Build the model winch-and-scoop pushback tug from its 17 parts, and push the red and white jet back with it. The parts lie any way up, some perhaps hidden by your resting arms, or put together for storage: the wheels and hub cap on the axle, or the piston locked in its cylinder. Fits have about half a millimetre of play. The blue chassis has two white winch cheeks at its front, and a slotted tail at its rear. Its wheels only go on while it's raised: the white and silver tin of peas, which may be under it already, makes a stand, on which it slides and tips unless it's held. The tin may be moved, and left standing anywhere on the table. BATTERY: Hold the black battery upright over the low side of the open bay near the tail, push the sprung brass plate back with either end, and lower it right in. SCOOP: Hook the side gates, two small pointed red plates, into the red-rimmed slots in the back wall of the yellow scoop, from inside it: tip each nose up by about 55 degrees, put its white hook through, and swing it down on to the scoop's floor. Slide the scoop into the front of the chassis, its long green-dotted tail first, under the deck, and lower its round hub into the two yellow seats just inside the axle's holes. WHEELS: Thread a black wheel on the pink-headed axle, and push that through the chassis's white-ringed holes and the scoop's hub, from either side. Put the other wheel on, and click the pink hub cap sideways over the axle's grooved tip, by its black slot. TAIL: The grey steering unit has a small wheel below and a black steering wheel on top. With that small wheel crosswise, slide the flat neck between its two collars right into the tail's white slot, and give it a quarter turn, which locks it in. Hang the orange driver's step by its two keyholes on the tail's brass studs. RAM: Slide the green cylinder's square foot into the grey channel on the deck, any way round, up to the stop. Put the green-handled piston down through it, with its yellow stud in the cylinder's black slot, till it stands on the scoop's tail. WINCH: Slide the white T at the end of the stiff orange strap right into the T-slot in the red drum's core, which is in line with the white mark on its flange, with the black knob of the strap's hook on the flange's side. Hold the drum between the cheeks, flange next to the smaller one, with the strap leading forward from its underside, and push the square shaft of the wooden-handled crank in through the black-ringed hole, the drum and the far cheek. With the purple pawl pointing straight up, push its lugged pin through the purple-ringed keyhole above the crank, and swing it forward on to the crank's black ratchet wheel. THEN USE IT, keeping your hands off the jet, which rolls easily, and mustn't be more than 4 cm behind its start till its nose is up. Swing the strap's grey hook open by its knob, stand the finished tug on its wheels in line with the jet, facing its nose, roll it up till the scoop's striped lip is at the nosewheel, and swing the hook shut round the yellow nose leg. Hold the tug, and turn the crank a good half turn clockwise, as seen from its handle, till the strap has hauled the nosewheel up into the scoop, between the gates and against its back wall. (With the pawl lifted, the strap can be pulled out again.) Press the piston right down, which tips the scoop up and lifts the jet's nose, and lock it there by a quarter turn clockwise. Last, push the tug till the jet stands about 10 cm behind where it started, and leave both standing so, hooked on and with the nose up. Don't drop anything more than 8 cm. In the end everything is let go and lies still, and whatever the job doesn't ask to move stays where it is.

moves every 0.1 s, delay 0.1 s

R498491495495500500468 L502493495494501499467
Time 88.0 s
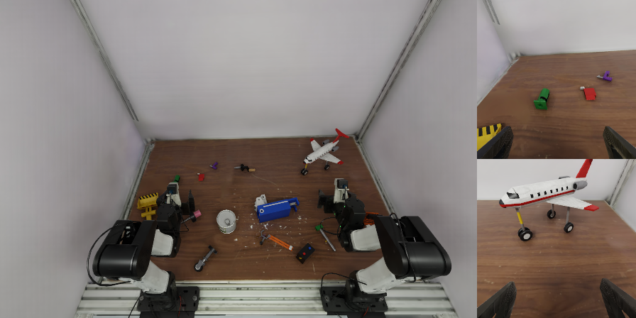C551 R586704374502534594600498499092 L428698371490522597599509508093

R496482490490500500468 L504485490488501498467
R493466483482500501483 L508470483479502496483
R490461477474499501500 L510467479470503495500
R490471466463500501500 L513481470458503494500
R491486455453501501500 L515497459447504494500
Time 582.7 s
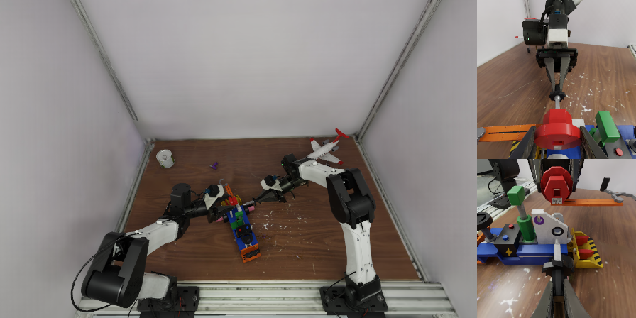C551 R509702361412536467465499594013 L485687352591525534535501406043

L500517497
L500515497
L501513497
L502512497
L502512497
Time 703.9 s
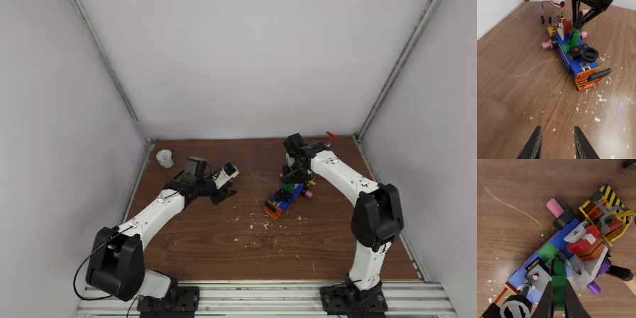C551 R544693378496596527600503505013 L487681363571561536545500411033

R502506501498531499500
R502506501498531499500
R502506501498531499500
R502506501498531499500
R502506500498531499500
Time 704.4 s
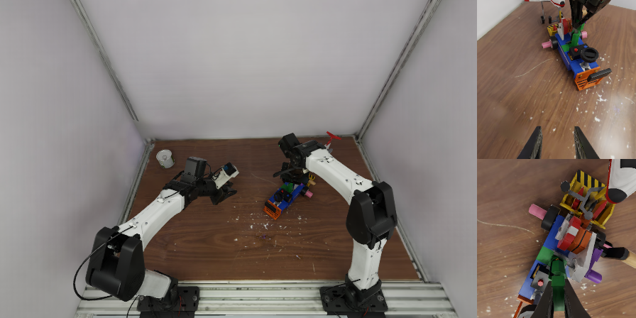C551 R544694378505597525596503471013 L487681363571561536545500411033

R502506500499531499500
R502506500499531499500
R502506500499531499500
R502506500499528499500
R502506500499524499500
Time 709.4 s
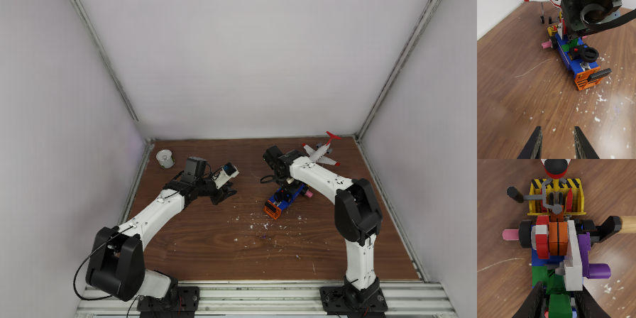C551 R545701378529591531573500431035 L487681363571561536545500411033

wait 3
R501501500
R501501501
R501501501500500501493
R501501501500500501493
R501501501500500501486
R501501501500500501486
R501501501500500500486
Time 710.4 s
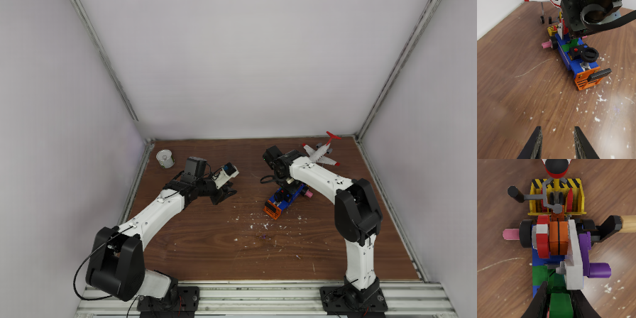C551 R544701378529590531573500431022 L487681363571561536545500411033

R501501500500500500487
R501501500500500500493
R501501500500500500493
R500501500500500501493
hold
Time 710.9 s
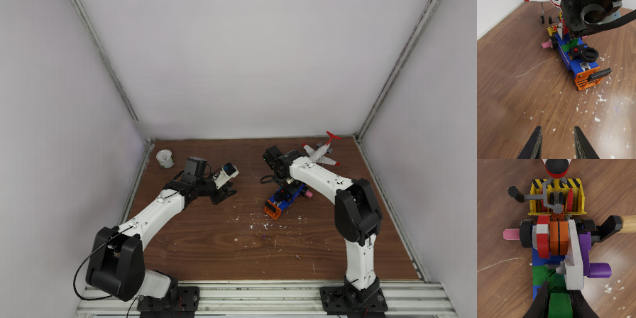C551 R544701378529590531573500431022 L487681363571561536545500411033

hold
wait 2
R502501502
R505501505
R509501509
R513500513
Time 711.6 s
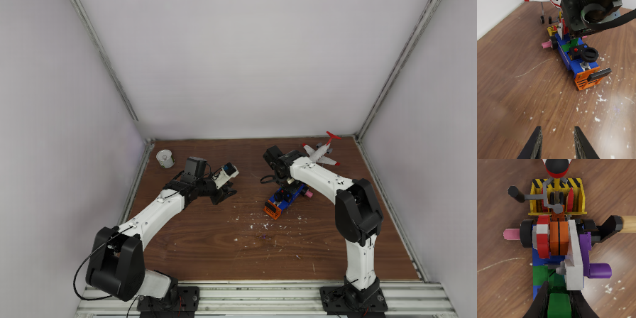C551 R545701378528591531573501431022 L487681363571561536545500411033

R515500516
R516500517
R516500518
R516500519
R516501519
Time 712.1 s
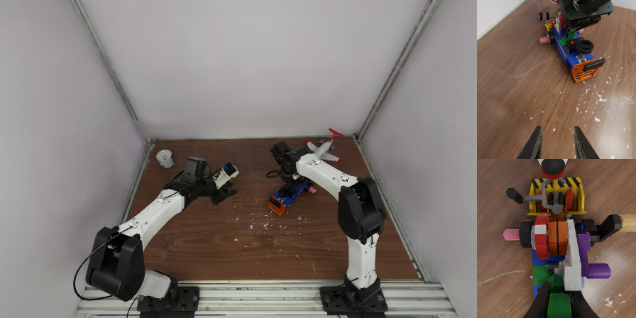C551 R550701383527591532573503431022 L487681363571561536545500411033

R515501518
R511501515
R510501513
R508500511
R508500511
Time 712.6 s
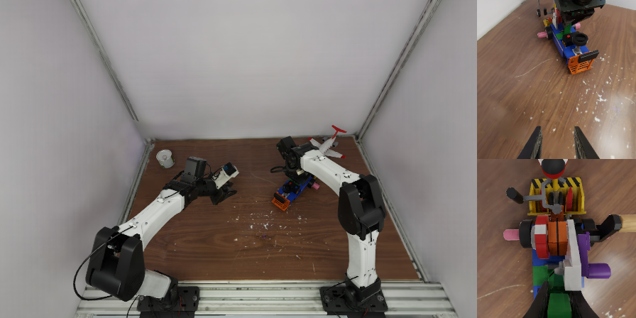C551 R555701388527591532573503431022 L487681363571561536545500411033

R508501512
R509501512
R509501512
R507501510
R505501508
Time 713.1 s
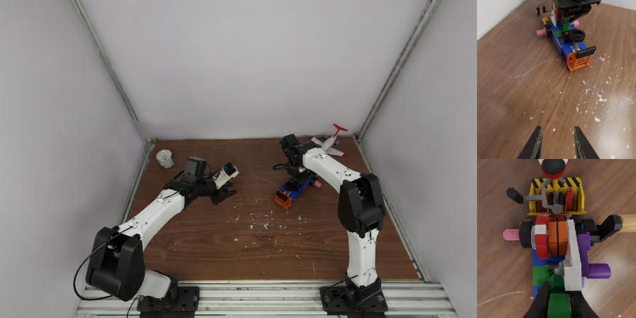C551 R557701390527591532573503431022 L487681363571561536545500411033

R503501507
R503501506
R503501506
R502501505
R501500503
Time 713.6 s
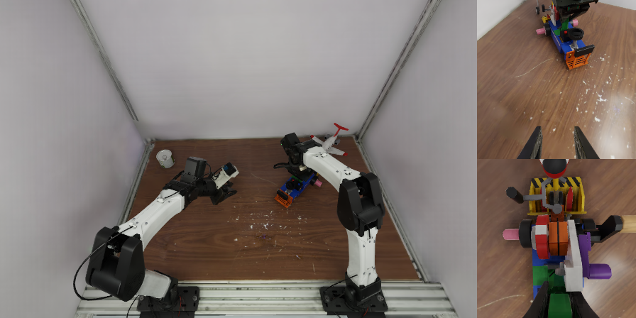C551 R558701392527591531573502431022 L487681363571561536545500411033

hold
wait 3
R499499501
R499498504501501499490
R499498505501502499490
R498498508501504499490
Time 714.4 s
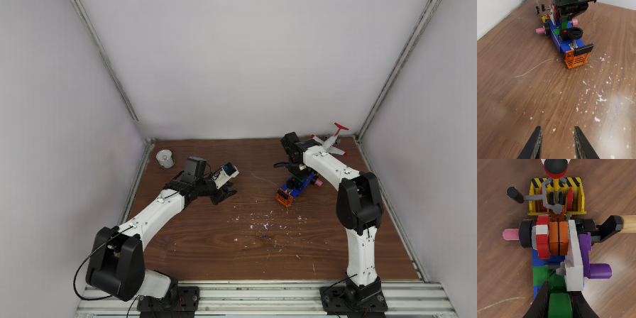C551 R558701393529591530573500431022 L487681363571561536545500411033

R496498510501506500490
R495498512501507501490
R494498513502508502490
R494498512502508502490
R493498513502508503490
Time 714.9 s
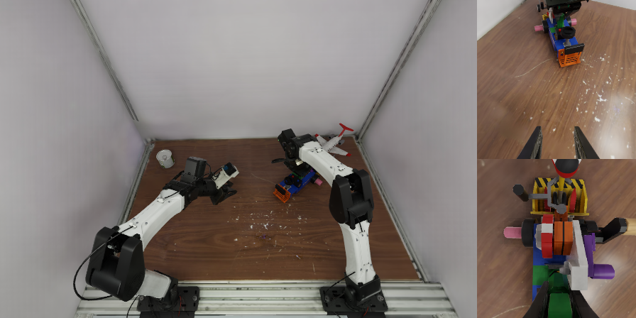C551 R558701397533591527567498426022 L487681363571561536545500411033

R493498514502508502490
R493497513502507502490
R495497509502505502490
R495498507502505502490
R495498508502505502490
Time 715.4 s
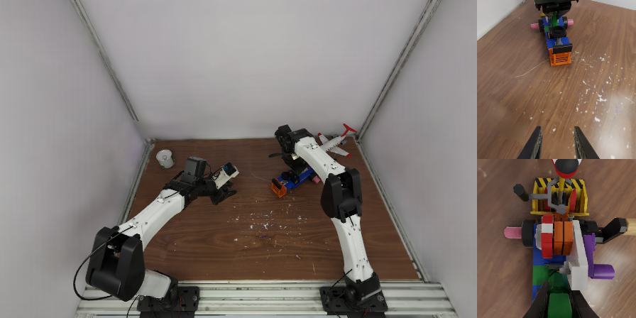C551 R557701401534591524562498421022 L487681363571561536545500411033

R495497509503505502490
R496498509503505502490
R496498509502504502490
R496498508502504502490
R497498506502502502490
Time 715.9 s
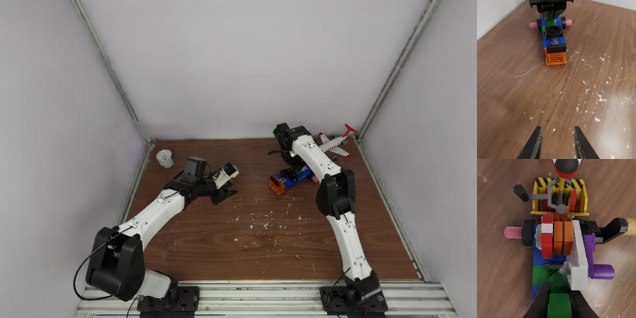C551 R556701403535591523558498419022 L487681363571561536545500411033

R497498502502502502490
R497498502503501502490
R497498502503501502490
R498498502502501502490
R497498502502501502490
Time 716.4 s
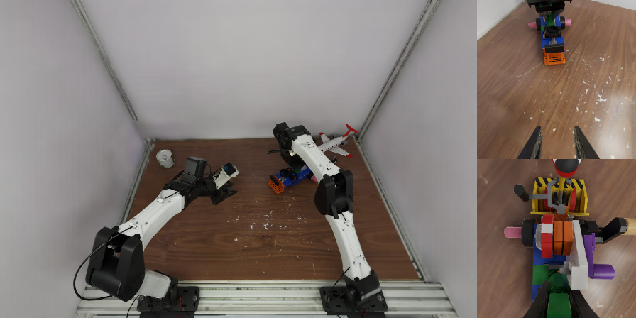C551 R556701404536590523558498418022 L487681363571561536545500410033

R497498502
R497498502
R497498502
R497498502
R497498501
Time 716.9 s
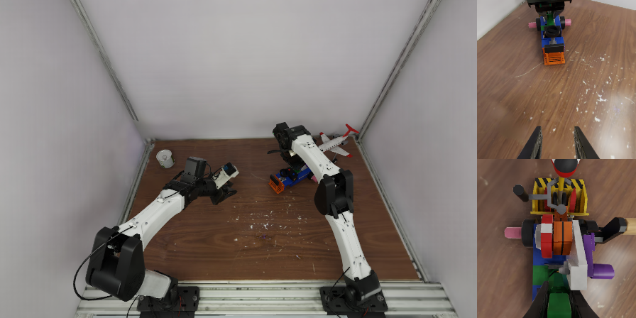C551 R556701404536590523557498418022 L487681363571561536545500410033

R497498501
R497498501
R498498501
R498498501
R499499502
R500500502
R503500503
R506501505501500499490
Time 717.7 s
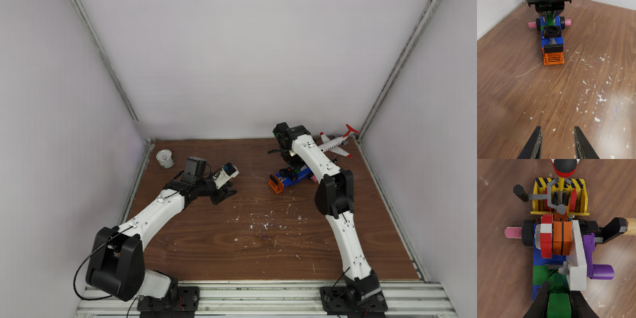C551 R556701404535591523556499417022 L487681363571561536545500410033

R510501507
R512501509502499497490
R515501511502499496490
R516501511502499495490
R514501510502499495490
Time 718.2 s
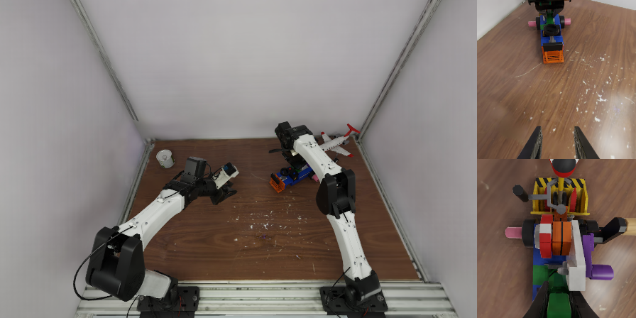C551 R558701405535591524556501417022 L487681363571561536545500410033

R514501509501499495490
R514502508501498494490
R514502508501498494490
R515502508501498493490
R514501508501499494490
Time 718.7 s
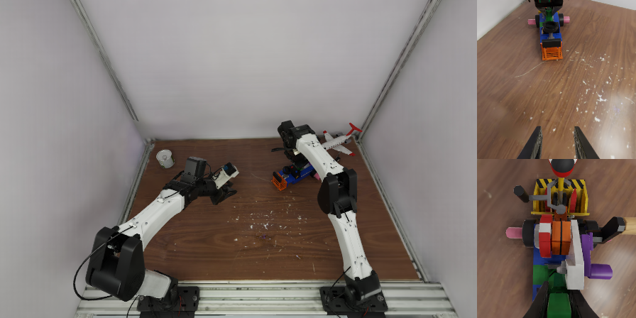C551 R560701407535590526556502417022 L487681363571561536545500410033

R512501507500499494490
R510501506500499494490
R509501505500499494490
R509501505500499494490
R509501505500499494490
R509501505500499494490
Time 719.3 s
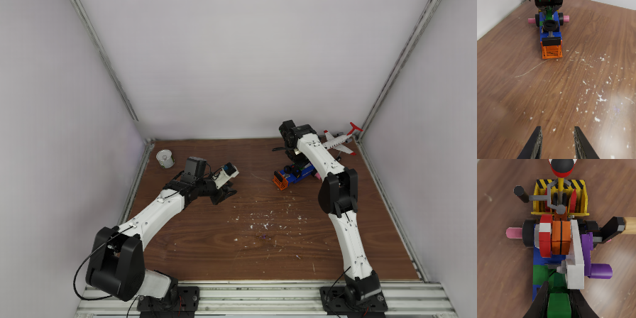C551 R561701408536590526556502417022 L487681363571561536545500410033

R509501504500499494490
R508501503500499495490
R506501502501500496490
R505501502501501497490
R504501501
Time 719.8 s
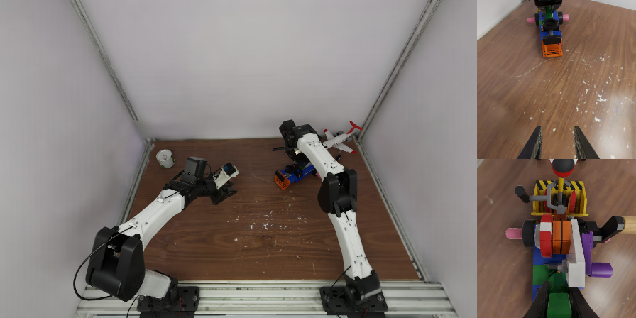C551 R562701409537589526558500418022 L487681363571561536545500410033

R504501501
R503501500
R502502500
R502502499
R501501499
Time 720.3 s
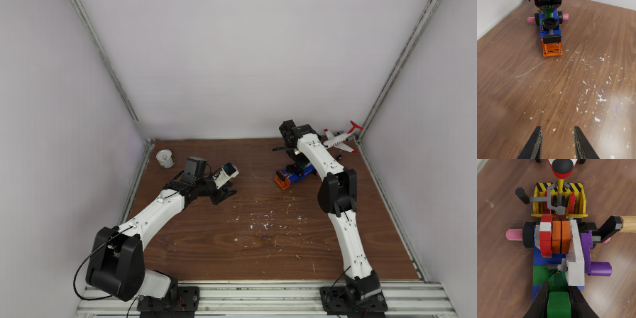C551 R563701410539588527557500418022 L487681363571561536545500410033

R500502498
R498502497
R498502497
R497502497
R497502496498499502490
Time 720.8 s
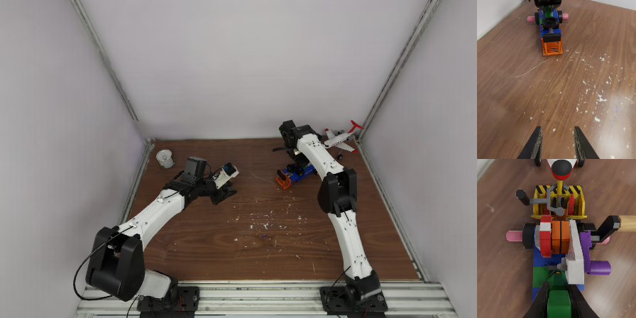C551 R564701410541587528557500418022 L487681363571561536545500410033

R497502496498499502490
R498501498
R499501499499500501490
R500501500
R501501501500500500490
R501501501500500500516
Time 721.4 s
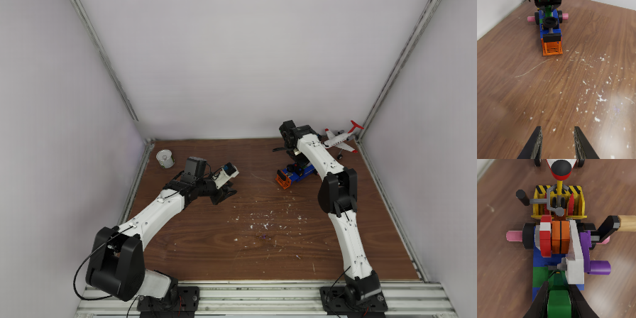C551 R564701410541587528557500418022 L487681363571561536545500410033

R501501501500500500516
R501501500499500500512
R502502494497500500500
R502502494496500500500
R502502494496500500500
R501502494497500500500
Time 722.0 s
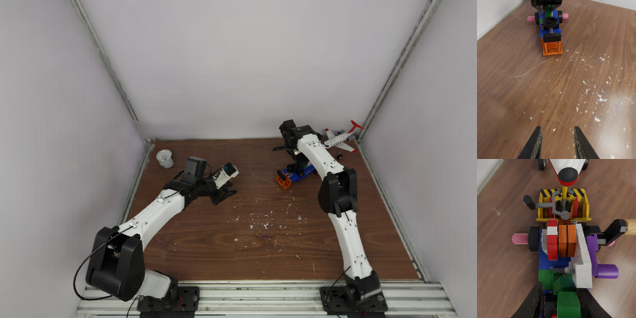C551 R564701412541586530556502418036 L487681363571561536545500410033

R500502495
R499503497
R499503497
R499502497
R498502498
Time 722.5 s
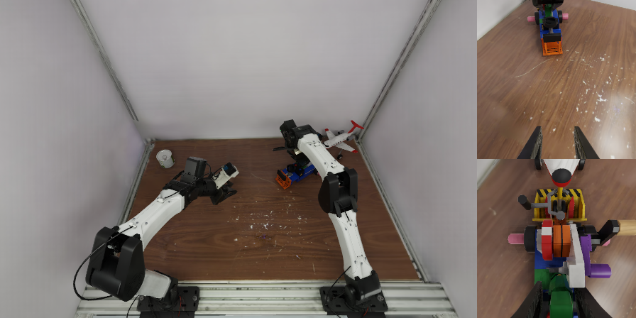C551 R565701411542586529556501417036 L487681363571561536545500410033

R498502499
R498501499
hold
hold
R498497500501500498500
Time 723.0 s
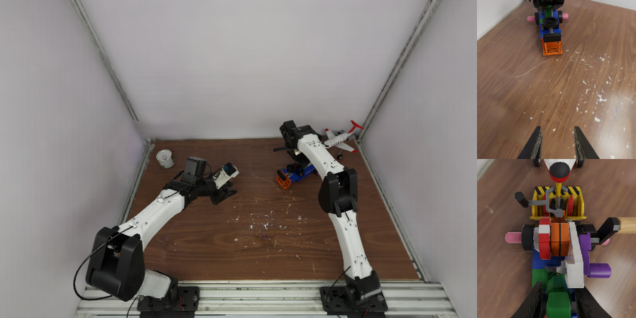C551 R565702410541587528556500417036 L487681363571561536545500410033

R497493500503500497500
R497488499505500493500
R496483498507500490500
R494474499510500488500
R494465501513500488500
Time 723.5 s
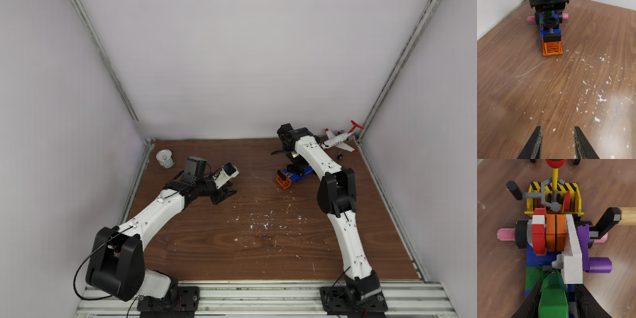C551 R564704408546585527557495418036 L487681363571561536545500410033

R496457502515501488500
R497453501515501488500
R498452500515499488500
R498453498514496488500
R500453493513492490500
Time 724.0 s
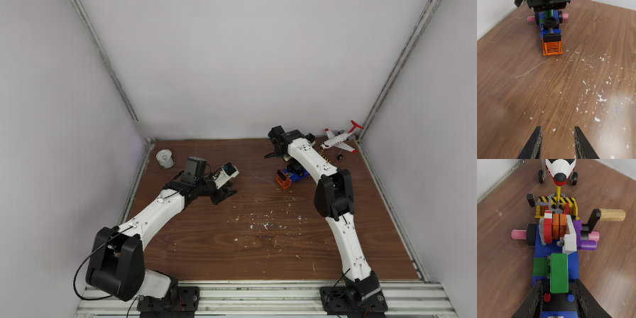C551 R561697407556575535558495419036 L487681363571561536545500410033

R500451493513488492500
R502451485511482495500
R502452481510477498500
R503455475507473501500
R500456474506470504500
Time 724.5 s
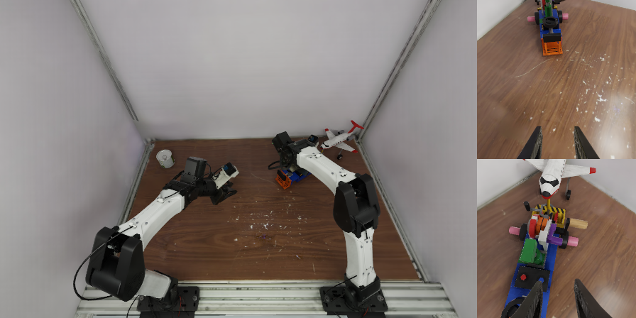C551 R564688395553570547571493430036 L487681363571561536545500410033

R498460474505469505500
R497465473503468505500
R498471478503472504500
R497475483503475504500
R494481493503482503500
